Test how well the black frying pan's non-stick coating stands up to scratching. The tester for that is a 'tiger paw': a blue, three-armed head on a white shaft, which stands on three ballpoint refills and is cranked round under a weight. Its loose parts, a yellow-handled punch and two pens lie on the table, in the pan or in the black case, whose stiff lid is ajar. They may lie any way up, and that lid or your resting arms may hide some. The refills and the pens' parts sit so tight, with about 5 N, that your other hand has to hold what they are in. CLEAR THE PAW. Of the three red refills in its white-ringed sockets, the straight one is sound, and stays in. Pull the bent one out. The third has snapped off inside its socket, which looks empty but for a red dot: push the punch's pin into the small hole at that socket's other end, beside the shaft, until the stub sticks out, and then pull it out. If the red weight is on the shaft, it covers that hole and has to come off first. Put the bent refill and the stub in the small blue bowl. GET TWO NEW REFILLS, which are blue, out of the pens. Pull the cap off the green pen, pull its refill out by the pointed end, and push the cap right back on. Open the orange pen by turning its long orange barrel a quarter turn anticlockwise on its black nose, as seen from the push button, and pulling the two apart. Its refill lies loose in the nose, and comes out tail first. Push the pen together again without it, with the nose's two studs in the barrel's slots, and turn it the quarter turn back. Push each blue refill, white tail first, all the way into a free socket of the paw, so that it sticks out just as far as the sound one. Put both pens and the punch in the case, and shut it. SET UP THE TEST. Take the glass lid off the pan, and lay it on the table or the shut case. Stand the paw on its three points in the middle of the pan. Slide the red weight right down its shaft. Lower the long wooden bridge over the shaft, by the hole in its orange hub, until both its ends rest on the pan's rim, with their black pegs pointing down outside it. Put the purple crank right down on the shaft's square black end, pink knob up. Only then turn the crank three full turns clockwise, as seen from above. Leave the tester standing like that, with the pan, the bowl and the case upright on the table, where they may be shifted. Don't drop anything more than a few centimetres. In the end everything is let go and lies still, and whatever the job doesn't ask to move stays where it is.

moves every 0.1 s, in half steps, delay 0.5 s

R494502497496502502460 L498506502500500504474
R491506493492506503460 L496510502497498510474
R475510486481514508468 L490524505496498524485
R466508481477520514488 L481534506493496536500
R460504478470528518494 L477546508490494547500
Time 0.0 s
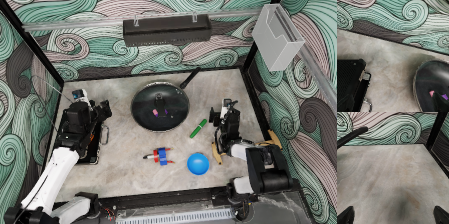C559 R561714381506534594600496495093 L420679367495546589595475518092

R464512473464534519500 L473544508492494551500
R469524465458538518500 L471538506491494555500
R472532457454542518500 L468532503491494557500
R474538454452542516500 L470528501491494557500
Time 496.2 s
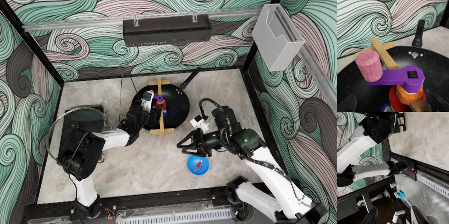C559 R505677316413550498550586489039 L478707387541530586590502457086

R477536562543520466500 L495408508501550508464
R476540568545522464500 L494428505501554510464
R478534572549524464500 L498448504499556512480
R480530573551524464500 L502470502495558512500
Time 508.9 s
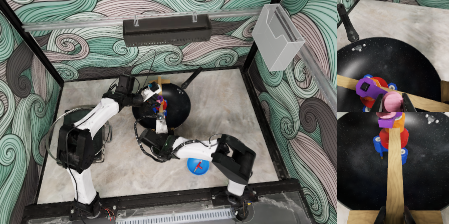C559 R487717357495560580600500506018 L481700382577559525532497405021

L555504537
L566504526
L572504506
L573504490
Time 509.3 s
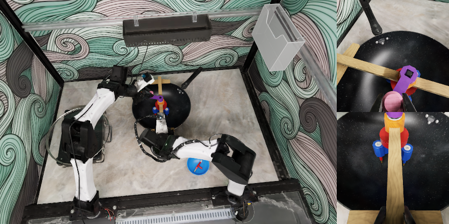C559 R487717357495560580600500506018 L476700398575560529536501407021

L567504468
L564504451
L548506434
L533506421
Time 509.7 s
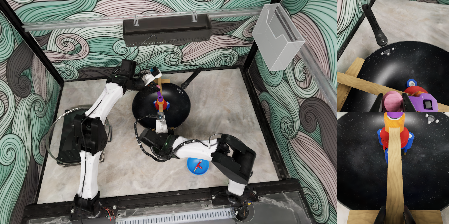C559 R487717357495560580600500506018 L486700403574560529535502406021

L512508411494500501490
L492508407492502503490
L465508417492500505490
L444508429492500505490
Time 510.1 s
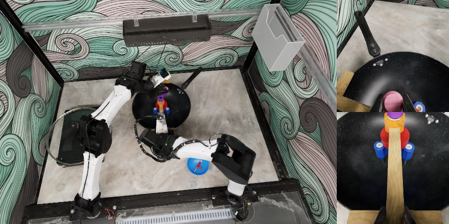C559 R487717357495560580600501505018 L495700399574560531536503407021

L428508450494500505490
L417508465494500505490
L412506490494500505490
L409506510496500506490
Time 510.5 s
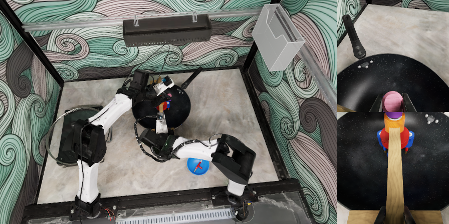C559 R487717357495560580600500506018 L496701387575559530535503406021

L415506535497498508490
L417506557499494510490
L439506579503494510490
L464506593507494509490
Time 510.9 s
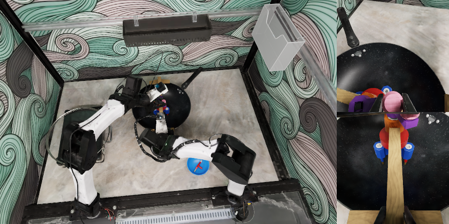C559 R487717357495561579600500506018 L487701381577558527532500405021

L492506594511496507490
L516506576510500505490
L524504546
L516504523
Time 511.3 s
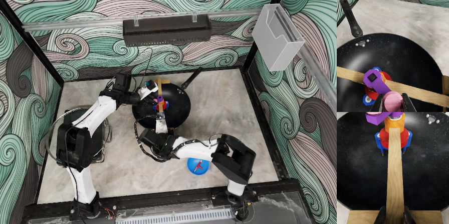C559 R487717357495561579600500506018 L478700385576560524533495406021

L517506515
L517506512
L521506514
L523504512
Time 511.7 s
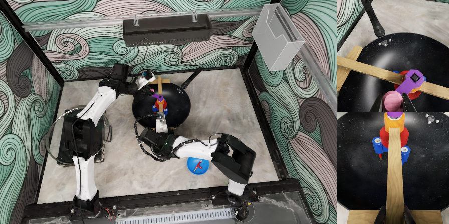C559 R487717358495561579600500506018 L477700399575560529535501406021

L521504510
L521504510
L521504510
L519504508
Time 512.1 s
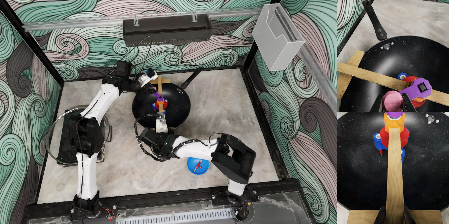C559 R487717358495561579600500506018 L479700401574560529535501406021

L514504505
L508506503
L506506503
L506506503
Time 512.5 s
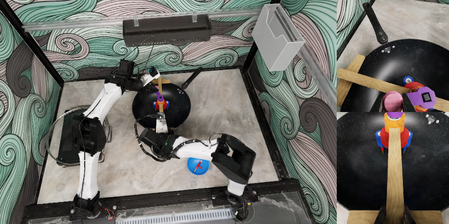C559 R487717358495561579600500506018 L482700403574561528535501406021

L506504503
L506504503
L504506502
L502504500
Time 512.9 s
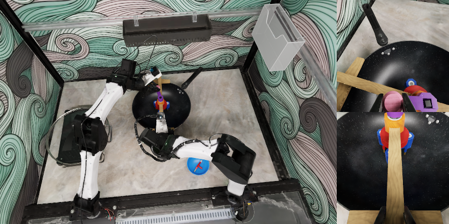C559 R487717358495561579600500506018 L483700403574561528535501406021

L498504500
L498504500
L498504500
L498504500
L500504500
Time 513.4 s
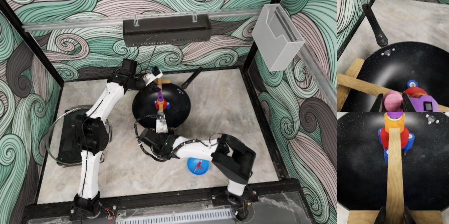C559 R487717358495561579600500506018 L484700403574561529535501406021

L500504500
L500504500
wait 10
R502502498498500500534 L500504500500500500530
R502502498498500500534 L500502500500500500530
R502500500500502500526 L500502500500500500525
L498490496
L498480496
R500498502 L498480496
R500498500 L496480496
R500496498502500500500 L496478496
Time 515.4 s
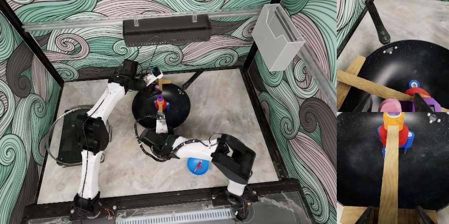C559 R487718357495561579600500506050 L484703404572563529536501407049

R503484484 L487468489
R507472468 L479458484
R510454449 L464440473
R515436439 L449420462
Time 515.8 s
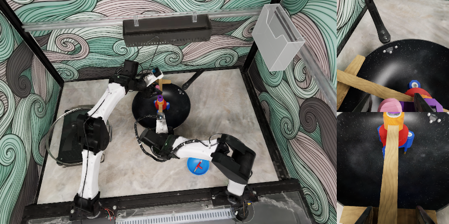C559 R487718357495562579600500506050 L484703404572563529536502407049

R520436458504504504500 L445412461
R519436486509508509500 L457410466506504495500
R514440505513510511500 L473422470506506495500
R507442511513510513500 L483438468504506496500
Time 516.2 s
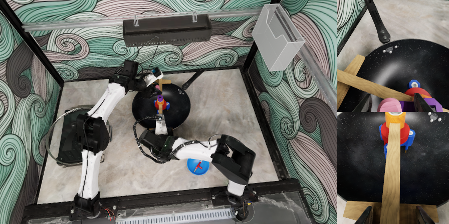C559 R487718353495563577600498508050 L483703403572563528536501407049

R503440512515510515500 L484448471502506496500
R499436514517508517500 L484446475503504494500
R495434516516508519500 L484440477504504494500
R494434520518508520500 L484438477504504494500
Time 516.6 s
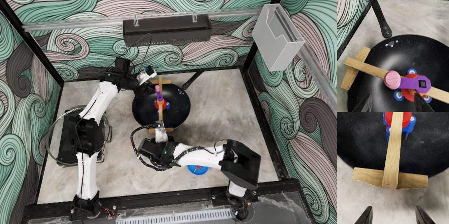C559 R489717344496567574599493511050 L475696400571563529537502407049

R494436520519508518500 L484436477506504495500
R494438520519508518500 L490438479507504493500
R494438520519508518500 L492436481509504493500
R494442520517508517500 L495440484509504493500
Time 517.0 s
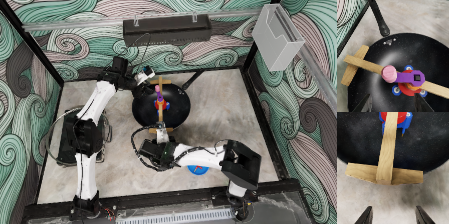C559 R490717343497568574599492510050 L474695399571565528536500407049

R494456518515506513500 L497446484507504493500
R497478514509504507500 L497448484506504495500
R501494508 L497448484506504495500
R502502504 L497452488506504495500
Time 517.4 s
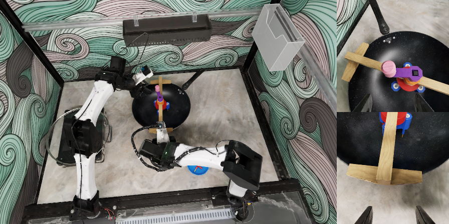C559 R490715343496567575599495510050 L472694398571565528536500407049

R502504502 L499462492506502495500
R500506500 L500478498
R500506498 L502494502
R500506498 L502504504
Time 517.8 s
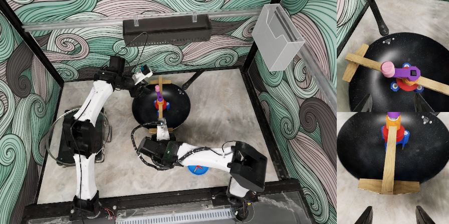C559 R489708345494561579600500507050 L472692397572564527536500407049

R500506498 L502506504
R502506500 L500506504
R500506498 L502506504
R500506498 L502506504
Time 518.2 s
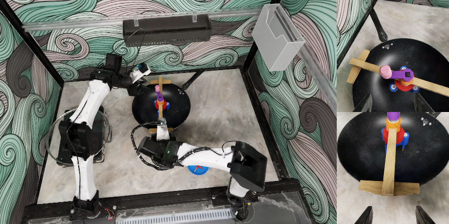C559 R489708346494561579600501507050 L472686396574561528534502406049

R500506498 L500506504
R502506500 L500506504
R500506500 L500506504
R500506498 L500506504
R500506498 L500506504
R500504498 L500508502
R500504500 L500506502
R500504498 L500508502
R500504498 L500508502
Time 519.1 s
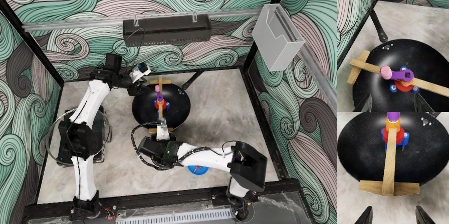C559 R489708346494561579600501507050 L472686396574561529534502406049

R500504498 L500508502
L500508502
L500508502
L500506502
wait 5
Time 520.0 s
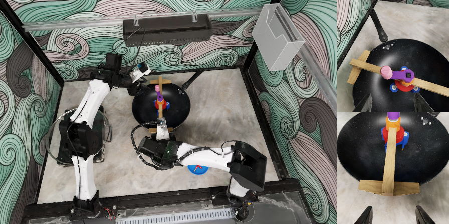C559 R489709346494561579600500507050 L472687396574561528534502406050

hold
hold
hold
hold
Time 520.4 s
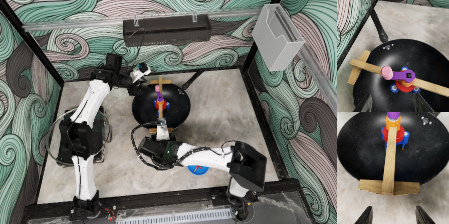C559 R489709345494561579600500507050 L472687396574561528534502406050

done
